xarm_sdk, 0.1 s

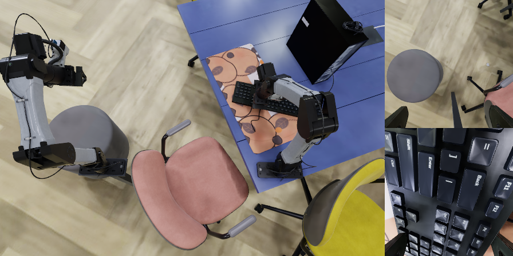R 355 -321 34, 27 1 -96, -96 8 -27, 92. L 271 445 303, 47 0 -88, -1 -100 0, 92. Camera -182 -13 978, 36 1 -93, 2 -100 0
right.set_servo_cartesian([354.9, -321.1, 34.2, -164.2, 1.6, -94.1])
right.set_gripper_position(850)
left.set_servo_cartesian([271.4, 444.9, 303.3, -179.8, -28.3, -0.5])
left.set_gripper_position(850)

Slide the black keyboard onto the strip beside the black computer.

right.set_servo_cartesian([398.5, -343.0, 41.1, -159.6, 0.4, -97.5])
left.set_servo_cartesian([271.4, 445.0, 303.4, -179.7, -28.4, -0.6])
